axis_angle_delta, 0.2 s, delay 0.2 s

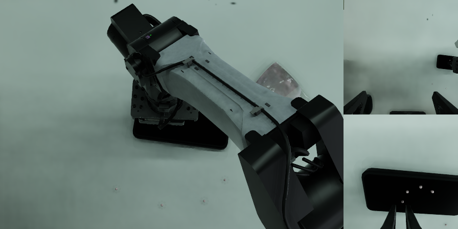R 305 14 41, -1 0 -100, 0 -100 0, 15. L 270 278 308, 45 0 -89, 1 -100 0, 95. Camera 49 -6 790, 33 1 -94, 4 -100 0

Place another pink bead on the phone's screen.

right position: -8.3 5.6 1.1; rotation: -0.45 0.82 0.36 0.4; gripper: 1.6
left position: 0.0 0.0 0.0
